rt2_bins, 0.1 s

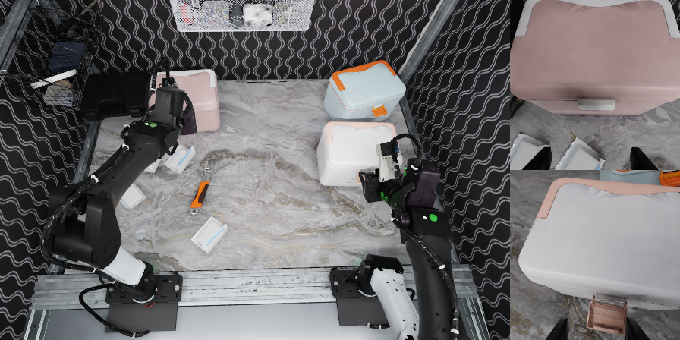R 254 -307 179, 77 12 -63, 13 -99 -3, 44. L 448 218 180, 73 6 -68, 7 -100 -1, 64. Camera -99 17 897, 46 -2 -89, -3 -100 1

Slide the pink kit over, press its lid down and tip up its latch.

0 126 132 132 128 129 147 155 128 128 128 128 128 128 83
